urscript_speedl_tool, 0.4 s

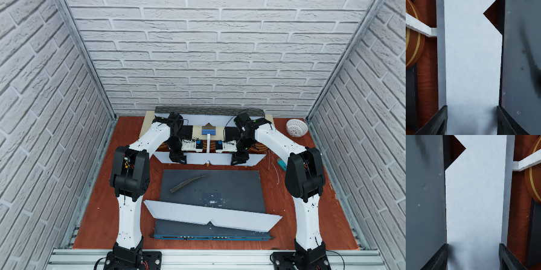R 145 803 519, -31 95 2, 1 -2 100, 59. L -73 805 524, 33 94 2, -2 3 -100, 59. Camera 890, 1 78 63, 100 -1 0

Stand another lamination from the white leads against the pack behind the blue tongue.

speedl(in_tool([0.028, 0.013, -0.074, -0.67, 0.00, -0.20]), a=5) # right
rq_move(139) # right
speedl(in_tool([0.022, -0.015, -0.076, 0.64, 0.02, 0.23]), a=5) # left
rq_move(139) # left
